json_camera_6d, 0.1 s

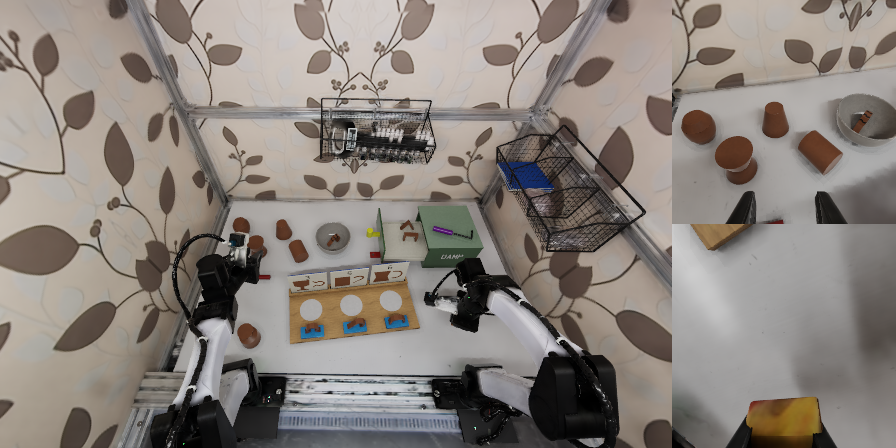R 364 287 832, 4 58 81, 39 -76 53, 28. L -243 86 819, 22 -50 84, 97 17 -15, 35. Camera 898, -1 -63 -77
{"right": {"position": [0.364, 0.287, 0.832], "rotation": [-0.920, -0.297, 0.256, 0.390, -0.756, 0.526], "gripper": 0.028}, "left": {"position": [-0.243, 0.086, 0.819], "rotation": [0.069, -0.851, -0.520, 0.973, 0.173, -0.155], "gripper": 0.035}}

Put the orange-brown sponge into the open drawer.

{"right": {"position": [0.356, 0.256, 0.837], "rotation": [-0.845, -0.414, 0.339, 0.533, -0.703, 0.471], "gripper": 0.024}, "left": {"position": [-0.243, 0.086, 0.819], "rotation": [0.069, -0.851, -0.520, 0.973, 0.173, -0.155], "gripper": 0.036}}
